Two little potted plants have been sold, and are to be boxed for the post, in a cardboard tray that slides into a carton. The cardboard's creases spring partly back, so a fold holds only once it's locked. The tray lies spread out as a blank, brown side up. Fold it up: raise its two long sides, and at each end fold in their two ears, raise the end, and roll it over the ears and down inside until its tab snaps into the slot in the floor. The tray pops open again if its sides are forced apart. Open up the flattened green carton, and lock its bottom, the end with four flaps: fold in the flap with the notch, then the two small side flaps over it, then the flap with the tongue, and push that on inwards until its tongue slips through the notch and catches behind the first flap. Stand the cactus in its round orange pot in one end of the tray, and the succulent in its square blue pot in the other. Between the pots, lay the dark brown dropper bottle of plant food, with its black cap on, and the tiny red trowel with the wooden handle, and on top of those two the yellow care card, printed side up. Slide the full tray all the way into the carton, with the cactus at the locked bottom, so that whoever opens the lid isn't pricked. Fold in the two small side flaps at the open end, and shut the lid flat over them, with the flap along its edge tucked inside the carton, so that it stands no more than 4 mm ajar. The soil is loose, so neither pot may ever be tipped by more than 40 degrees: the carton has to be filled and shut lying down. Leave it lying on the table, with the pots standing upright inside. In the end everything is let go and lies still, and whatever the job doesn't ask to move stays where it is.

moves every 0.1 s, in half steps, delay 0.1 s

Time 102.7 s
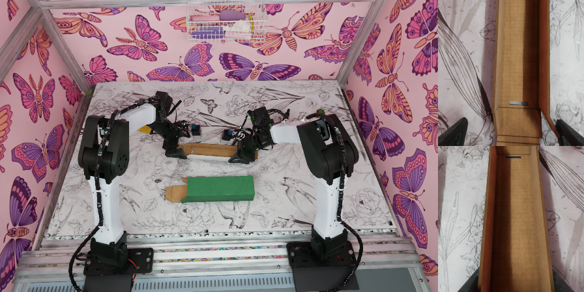C557 R514717377432573507508499600054 L472714385550587499495502400091

R495506496 L489508500
R495506496 L492508497
R495506496 L495508496
R495506496 L495508496
R495506496 L495508496
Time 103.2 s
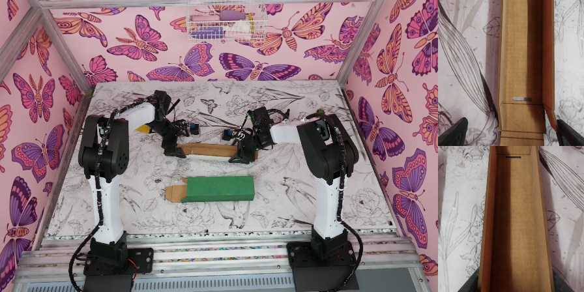C557 R514717377432573507508499600054 L471714385549587499495502400091

R495506496 L495508496
R495506496 L497504497
R495506496
R495506496
R495506496
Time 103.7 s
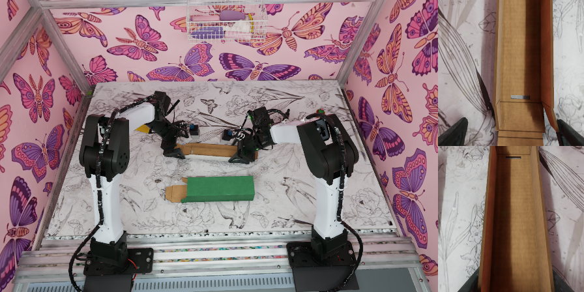C557 R514717377432573507508499600054 L470715385549587497494500400091

R495506496
R495506496
R495506496
R495506496 L502500494500500500489
R495506496 L503500491500500500489
R495506496 L505500485500500500482
R495506496 L505500480500500500488
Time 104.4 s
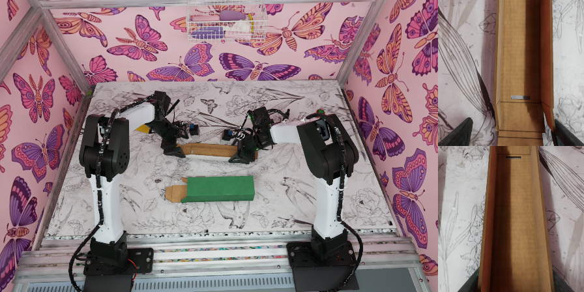C557 R514717377432573507509499600054 L470715385549587497494500400078

R495506496 L503498484502500501494
R495506496 L503492492
R495506496 L504486499506500500500
R495506496 L504484501506500500500
R495506496 L504484499506498500460
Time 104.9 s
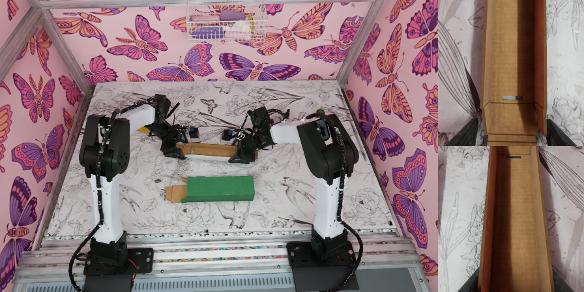C557 R514717377432573507509499600054 L470717383549587495494498400069

R495506496 L504484499506500500460
R495506496 L504484501506500500466
R495506496 L504486501504500499466
R495506496 L504488501504500499466
R495506496 L510488501
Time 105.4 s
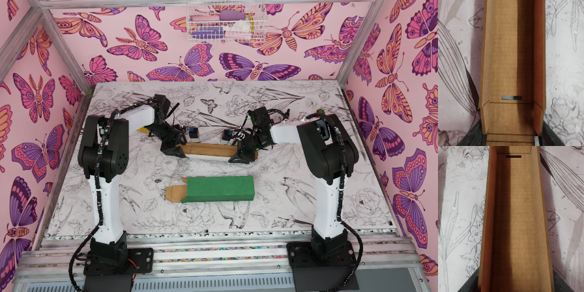C557 R514717377432573507508498600054 L470716382549587496495499400054

R495508496 L516490502
R495508496 L518490502
R495506496 L518490504
R495508496 L518492504
R495508496 L518490504502502494490
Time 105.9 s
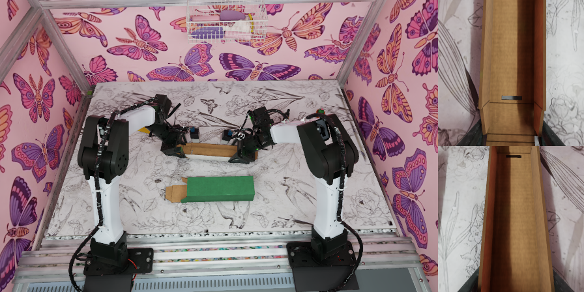C557 R514717377432573507507498600054 L470716382547588497495499400054

R495508496 L518490504502502494490
R495506496 L518490504502502494490
R495508496 L516492503502502494490
R495508496 L516492503502502494490
R495506496 L516492503502502494490
R495508496 L516492503502502494490
R495508496 L514492503
R495506496 L513492505
R493508495 L512492502
R492508493 L510494501
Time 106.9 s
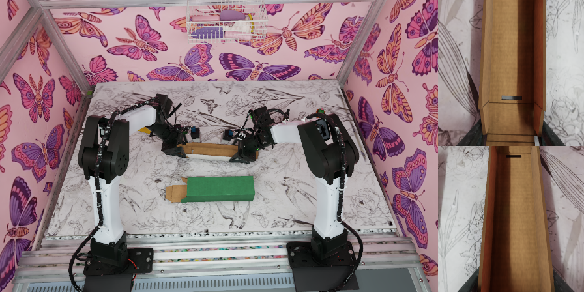C557 R514717378432573507507498600054 L470716382547588497495500400054

R490508492 L508494501
R490508492 L508496501
R490508492 L508496501
R490508492 L508496501
R490508492 L506496500
R488508492 L507496498
R488508492 L507496498
R488508492 L505498498
R488508492 L505498498
R488508492 L505498498
R488508492 L505498498
R488508492 L505498498
R488508492 L505498498
R488508492 L505498498
R488508492 L505498498
R488508492 L505498498499500496520
R488508492 L505498498499500496520
R488508492 L503498497497500497517
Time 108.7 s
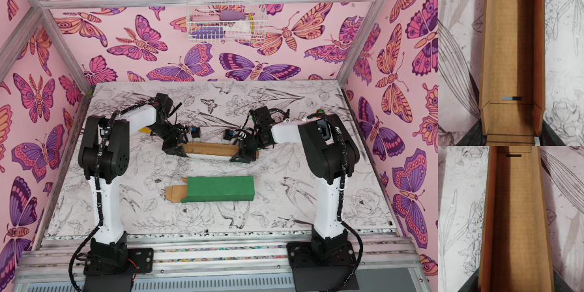C557 R515717378432573507508498600054 L474714383551586497493501400064

R486506491 L464518500497494516500
R486506491500494500500 L439534504496490524500
R486506491500494500500 L437538503495488526500
R486506491501494498500 L447536500498492535500
R486506491499494496500 L459534496499496544500
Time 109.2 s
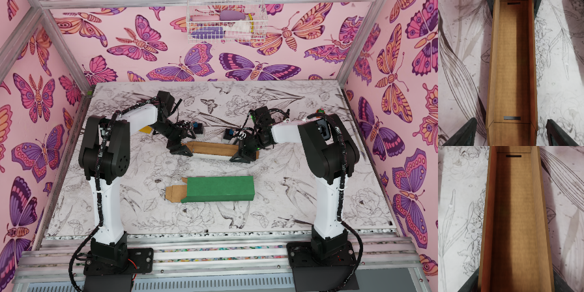C557 R515717378432573507510499600054 L477711383558582497493502400072

R486508491500494494500 L465528496500498549500
R488506492500494494500 L472520501501498549500
R488506492500492494500 L475516504502498541500
R490506492501492496500 L473520503503496533500
R489506494503492497500 L471522503501496526500
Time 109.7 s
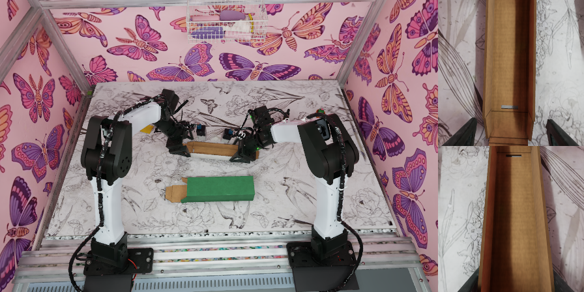C557 R515717378434574507510499599054 L475712383545589497492501400072

R489506494503492497500 L473522503500496523500
R487506493503492497500 L476520502501498522500
R487506493503492497500 L478520503501498520500
R489504494503492497500 L482518504502498518500
R489504494503494497500 L486516504501498515500
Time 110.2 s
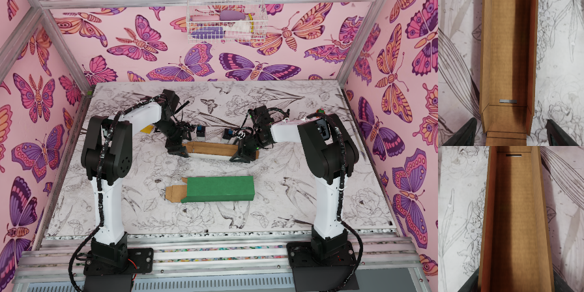C557 R515717378434575507510499600054 L473712383540592498494500400072

R489504494503494497500 L490512503500500511500
R489506494503492497500 L493510502500500506500
R489506494503494497500 L495508502
R489506494503494497500 L498510499
R489506494503492497500 L500508500
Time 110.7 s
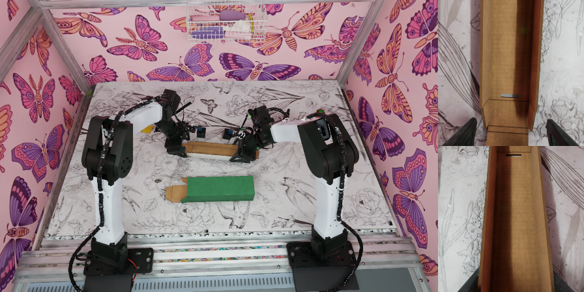C557 R515717378434575507510499600054 L471713383535594499494501400072

R489506494503494497500
R489506494503494497500
R489506494503492497500
R490506492503494497500
R489506494503494497500
R489506494503494497500
R490506492501492496500 L502498505501504498494
R490506492501494496500 L503498510501506498494
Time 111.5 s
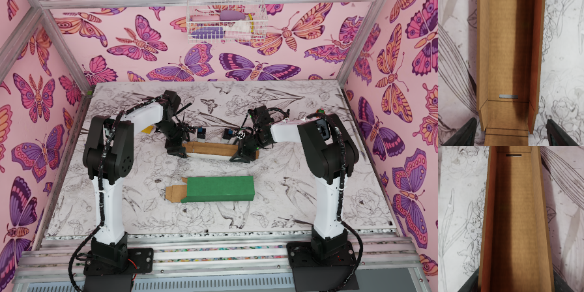C557 R515717378434575507510499600054 L471714383534594498494500400071

R490506492503492497500 L504500508
R489506494503492497500
R489506494503494497500 L500502494496502499460
R489506494503492497500 L498502493496502499460
R489504494503492499500 L499502497498502499471
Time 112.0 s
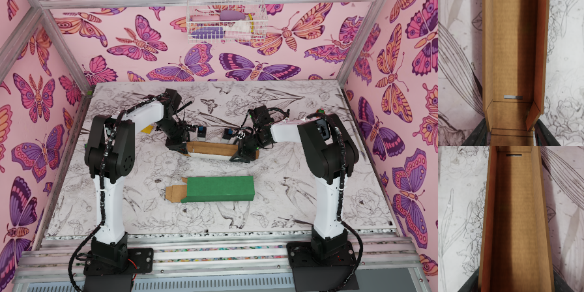C557 R515717378434575507510499599054 L472714385534594498492501400038

R489506494503492499500 L501500498498502499491
R487506493503492499500 L501500496498502499495
R486506493503492499500
R486506491503492499500
R486506491503492499500
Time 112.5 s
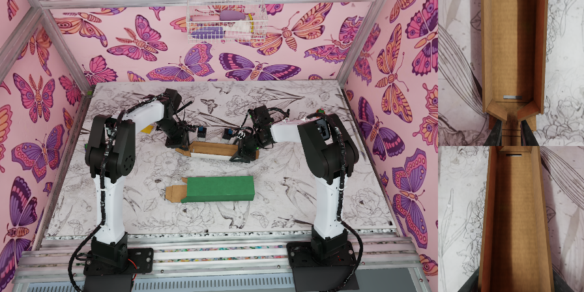C557 R515717378434575507510499599054 L472714385534594498491501400019

R488506492503492499500
R488506492503492497500
R489506490501492498500
R489506490501492498500
R488506492503492499500
R486506491503492499500
R488506492503492499500
R488506492503492499500
R488506492501492496500
R487506489501492498500
R488506492503492499500
R487506493503492499500
R488506492503492499500
R486506491503492499500
R488506492503492499500 L501478503
R489506490503492499500 L501458503
R489506490501492498500 L499452504495486496500
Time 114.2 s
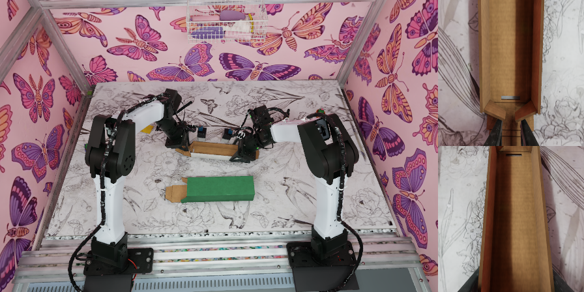C557 R515717378434575507510499599054 L472714384534594496491500400019

R487506489501492498500 L494456504489472494500
R487506489501492498500 L492462499482460491500
R486506491503492499500 L489460502479454493500
R487506493503492499500 L487458508480450491495
R488506492503492499500 L487458508480450491495
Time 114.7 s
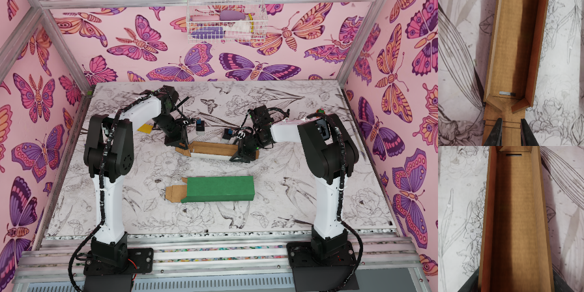C557 R515717378434575507510499599054 L471709383539592492507489401018

R488506492503492499500 L485464507480450491500
R486506491503492499500 L482466508480450491500
R487506489503492499500 L481468510480448491500
R489506490501492498500 L480470510480448491500
R489506490501492498500 L480474508480450491500
